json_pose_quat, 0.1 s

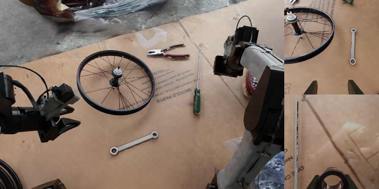R 472 -340 73, 43 -7 -90, -17 -99 0, 37. L 211 182 199, 34 -60 -72, -86 -50 1, 46. Camera -1 -5 697, 50 -1 -87, -1 -100 1
{"right": {"position": [0.472, -0.340, 0.073], "rotation": [0.019, 0.971, -0.082, 0.225], "gripper": 0.037}, "left": {"position": [0.211, 0.182, 0.199], "rotation": [0.191, 0.805, -0.459, 0.322], "gripper": 0.046}}

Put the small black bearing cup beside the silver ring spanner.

{"right": {"position": [0.443, -0.306, 0.097], "rotation": [-0.001, 0.969, 0.000, 0.246], "gripper": 0.000}}
